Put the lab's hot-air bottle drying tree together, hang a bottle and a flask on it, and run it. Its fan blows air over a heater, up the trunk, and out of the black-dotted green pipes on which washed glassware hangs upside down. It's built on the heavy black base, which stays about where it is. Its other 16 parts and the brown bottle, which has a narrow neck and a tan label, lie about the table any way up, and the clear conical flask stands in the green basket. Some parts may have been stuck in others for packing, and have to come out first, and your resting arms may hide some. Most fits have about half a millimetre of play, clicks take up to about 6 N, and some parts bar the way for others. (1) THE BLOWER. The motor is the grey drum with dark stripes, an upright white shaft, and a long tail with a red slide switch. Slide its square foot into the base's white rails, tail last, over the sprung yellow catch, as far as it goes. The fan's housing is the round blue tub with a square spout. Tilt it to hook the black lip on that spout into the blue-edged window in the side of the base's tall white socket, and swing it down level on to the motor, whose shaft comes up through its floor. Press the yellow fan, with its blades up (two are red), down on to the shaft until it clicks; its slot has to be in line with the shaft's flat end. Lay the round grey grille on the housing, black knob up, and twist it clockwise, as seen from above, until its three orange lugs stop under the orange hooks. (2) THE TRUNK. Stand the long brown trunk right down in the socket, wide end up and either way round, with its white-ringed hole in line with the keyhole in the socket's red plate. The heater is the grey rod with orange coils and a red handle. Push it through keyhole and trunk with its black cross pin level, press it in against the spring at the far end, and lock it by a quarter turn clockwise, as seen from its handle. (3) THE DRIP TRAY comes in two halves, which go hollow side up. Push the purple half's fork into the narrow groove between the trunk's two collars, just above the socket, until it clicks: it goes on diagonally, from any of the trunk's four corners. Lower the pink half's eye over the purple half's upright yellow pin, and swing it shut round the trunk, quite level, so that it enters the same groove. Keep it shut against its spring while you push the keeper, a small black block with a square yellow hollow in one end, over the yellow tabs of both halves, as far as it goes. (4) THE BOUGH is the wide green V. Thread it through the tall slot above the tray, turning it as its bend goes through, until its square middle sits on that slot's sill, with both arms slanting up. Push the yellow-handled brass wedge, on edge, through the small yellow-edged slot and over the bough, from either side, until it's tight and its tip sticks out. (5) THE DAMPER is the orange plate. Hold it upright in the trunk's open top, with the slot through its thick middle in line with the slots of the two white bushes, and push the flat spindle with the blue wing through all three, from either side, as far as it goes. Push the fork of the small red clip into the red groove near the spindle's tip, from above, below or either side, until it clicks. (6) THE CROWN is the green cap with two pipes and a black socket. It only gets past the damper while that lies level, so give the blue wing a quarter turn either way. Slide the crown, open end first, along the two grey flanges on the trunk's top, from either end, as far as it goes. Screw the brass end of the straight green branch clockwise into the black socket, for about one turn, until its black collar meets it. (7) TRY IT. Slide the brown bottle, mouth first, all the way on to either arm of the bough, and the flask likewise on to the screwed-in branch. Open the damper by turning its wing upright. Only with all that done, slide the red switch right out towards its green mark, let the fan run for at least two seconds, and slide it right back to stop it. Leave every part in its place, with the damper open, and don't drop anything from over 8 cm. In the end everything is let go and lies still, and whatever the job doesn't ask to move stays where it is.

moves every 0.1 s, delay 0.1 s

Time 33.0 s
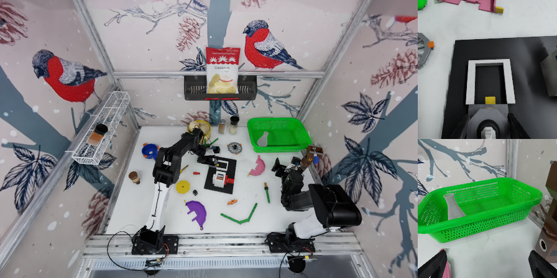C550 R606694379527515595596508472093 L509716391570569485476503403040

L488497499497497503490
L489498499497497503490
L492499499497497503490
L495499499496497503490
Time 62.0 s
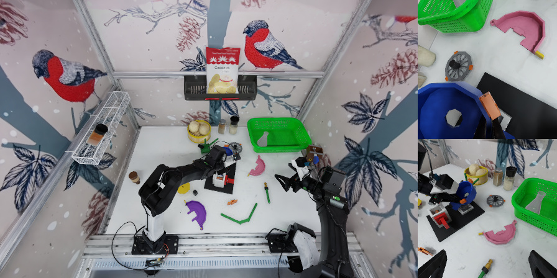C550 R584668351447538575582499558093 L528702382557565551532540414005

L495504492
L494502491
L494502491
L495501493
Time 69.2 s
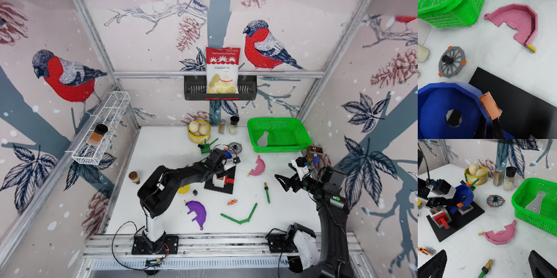C550 R584668351447538575582499558093 L527705378555567550532539413005

L500492503502499498496
L500493503502499498496
L500492503502499498496
L500492503502499498496
L500493503502499498496
L500493503502499498496
L500493503
L500493503
L500493503
L500494503
L500494503
L500494503
L500495502
L499501498
L498509495497501503496
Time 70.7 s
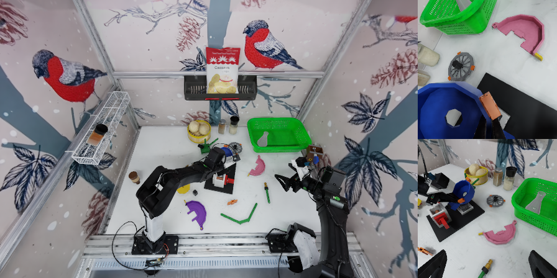C550 R584668351447538575582499558093 L528700381557561554535542416005

L497513494496501504496
L497512494496501504496
L497512494496501504496
L498510495497501503496
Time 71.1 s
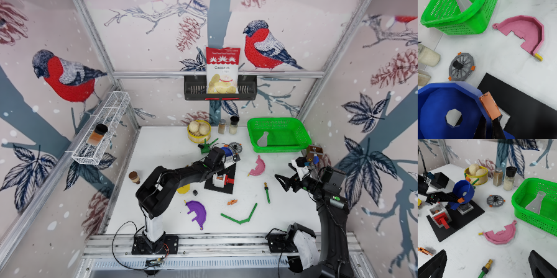C550 R584668351447538575582499558093 L527701380557563553534541415005

L499508496498501502496
L500505498
L501504498
L501504499
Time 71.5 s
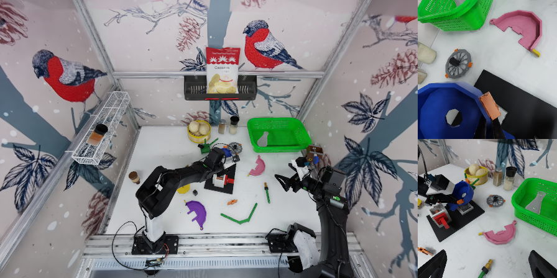C550 R584668351447538575582499558093 L526702379556565552533540415005

L501503499
L501503499
L501504499
L501504498
L500504498
L500505497
L499504497
L499503497
L499502497
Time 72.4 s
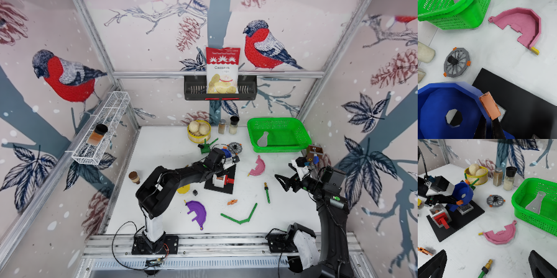C550 R584668351447538575582499558093 L526703379555565552533540414005

L499502496
L499501496
L499501496
L499501496
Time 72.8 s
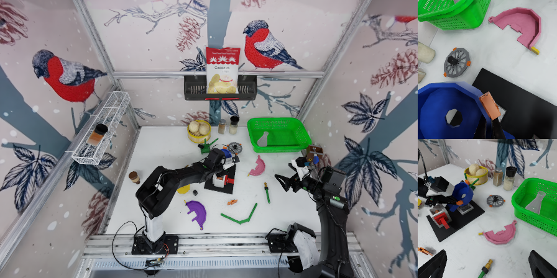C550 R584668351447538575582499558093 L526703379556565552533540415005

L499501496
L499500496
L499500496
L499500496
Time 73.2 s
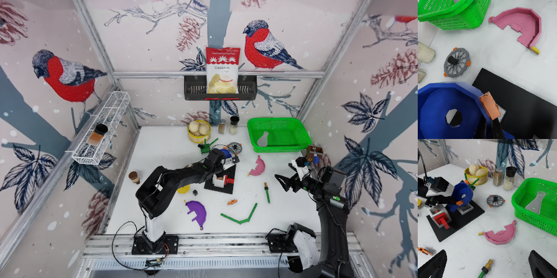C550 R584668351447538575582499558093 L526703379556564552533541415005

L499500496
L500500496
L500500497
L499500497
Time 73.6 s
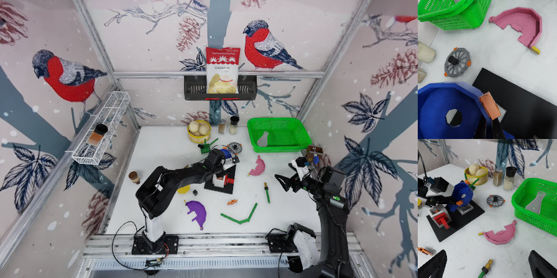C550 R584668351447538575582499558093 L526703379556564553534541415005

L499500497
L500500497
L500500497
L501500497
L502500497
L502501497
L502501497
L503501497
L503502498
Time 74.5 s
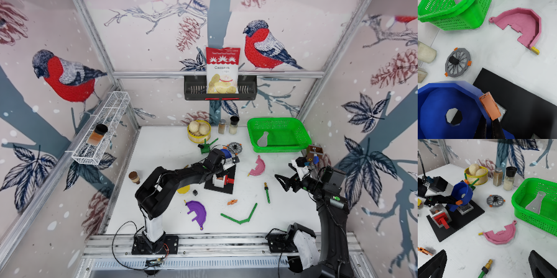C550 R584668351447538575582499558093 L526702379555564553533541415005

L503502498
L503502497
L502502497
L502502497
L502502497
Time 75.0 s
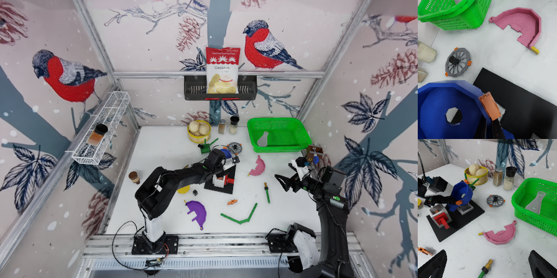C550 R584668351447538575582499558093 L526702378555564553534541415005

L503502497
L502502497
L502502497
L502502497
L502502498
L502502498
L502502498
L502502498
L502502498
L502502498
L501502499
L501502499
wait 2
L500502501499500501497
L500502502498499502497
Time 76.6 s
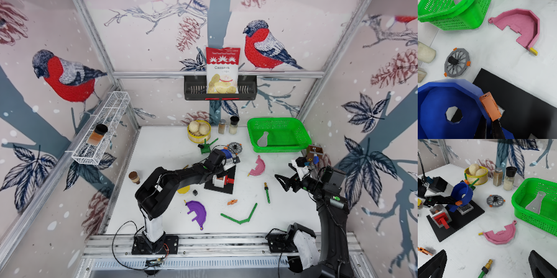C550 R584668351447538575582499558093 L526702378555565553534541415005

L500502503498498503497
L500503504498497504497
L500503507498496504497
L501499514501496503497
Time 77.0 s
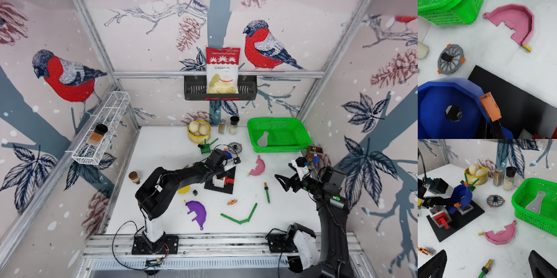C550 R584668351447538575582499558093 L526704376552571548533536413005

L501497515503496502497
L501495517505497501497
L501495515506498500497
L501495513506498500497
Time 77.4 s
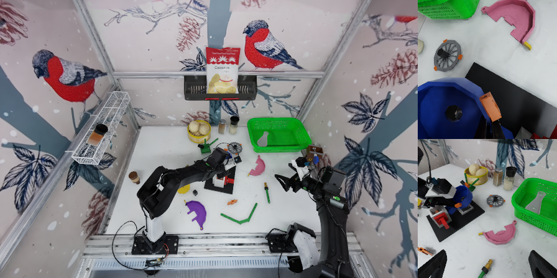C550 R584668351447538575582499558093 L526704376550572547533534412005

L501495512507498499497
L501495511507498499497
L501495511507498499497
L501495511507498500497
L501495511506498499497
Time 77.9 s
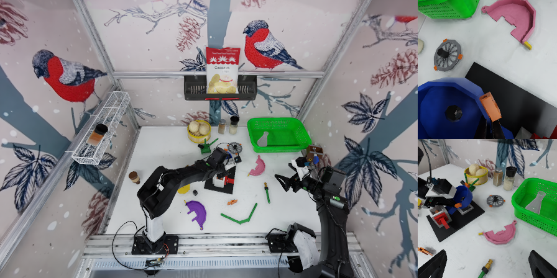C550 R584668351447538575582499558093 L526704376550573547534534412005

L501495511506498499497
L501495511506499499497
L501495510506499499497
L501495510506499499497
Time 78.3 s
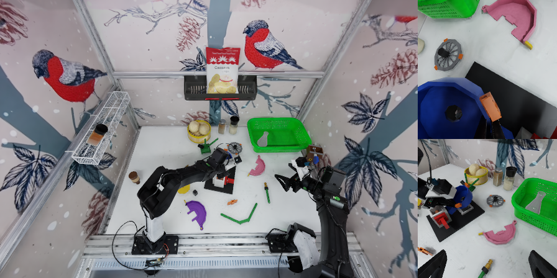C550 R584668351447538575582499558093 L526704376549572548534535413005

L501494510505499499497
L501493510505499499497
L501492508504499499497
L500492507503499499497
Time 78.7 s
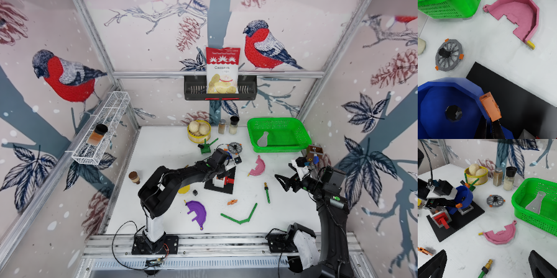C550 R584668351447538575582499558093 L526705377549571550534537414005

L500493506
L500493505
L500494505
L500494505
L500495504
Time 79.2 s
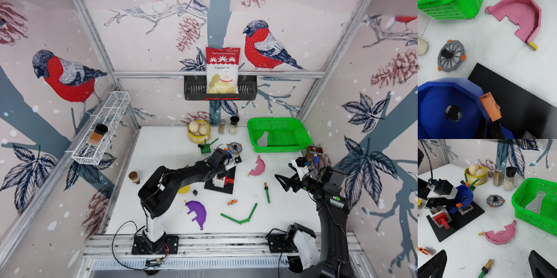C550 R584668351447538575582499558093 L527704378549571551534538414005

L501495503
L501496502
L500498500
hold
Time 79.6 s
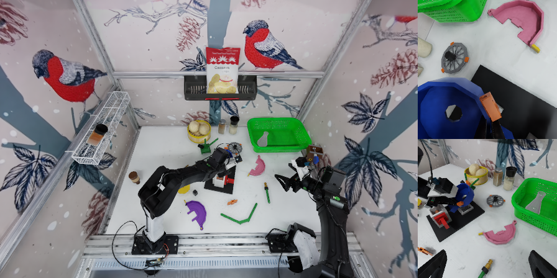C550 R584668351447538575582499558093 L528702379550569553535540415005

L498504496
L497505496
L497505496
L497505496
L496505496
L495505496
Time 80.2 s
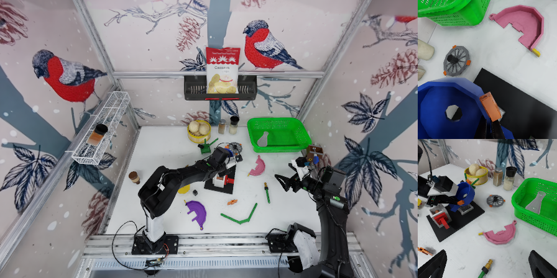C550 R584668351447538575582499558093 L528702379550569552535539415005

L495505496
L495505496
L494504496
L494503496
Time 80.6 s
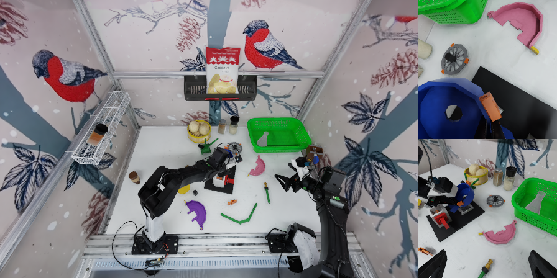C550 R584668351447538575582499558093 L527703378550570551534539414005

L494502497
L494501497
L495501497
L495501497
